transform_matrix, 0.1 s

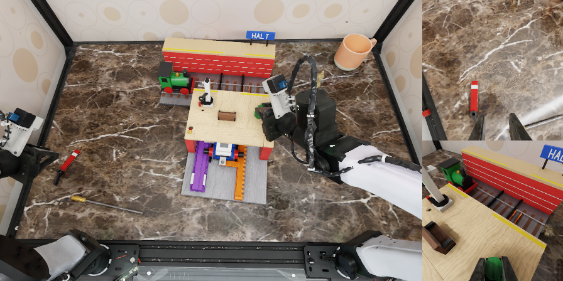R 357 -111 142, 73 47 -50, 53 -85 -2, 18. L 230 418 146, 53 -27 -81, -43 -90 2, 25. Camera -3 5 702, 43 3 -90, 1 -100 -3
right matrix: 0.435 0.530 0.728 0.357 0.254 -0.848 0.466 -0.111 0.864 -0.018 -0.503 0.142; gripper: 0.018
left matrix: 0.734 -0.426 0.529 0.230 -0.333 -0.904 -0.267 0.418 0.592 0.020 -0.805 0.146; gripper: 0.025

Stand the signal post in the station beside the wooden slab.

right matrix: 0.434 0.529 0.729 0.357 0.253 -0.848 0.465 -0.112 0.865 -0.017 -0.502 0.142; gripper: 0.000
left matrix: 0.776 -0.324 0.542 0.199 -0.275 -0.946 -0.172 0.422 0.568 -0.015 -0.823 0.142; gripper: 0.026
